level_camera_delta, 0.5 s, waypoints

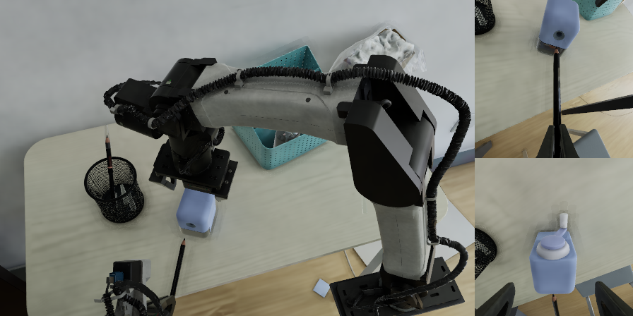R -65 632 335, -1 100 -1, 97 1 -25, 79. L -104 673 157, 33 61 72, 93 -35 -13, 6. Camera 739, 1 85 53, 100 -1 0

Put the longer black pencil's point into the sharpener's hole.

R498505500501500499501 L500500500500500500494
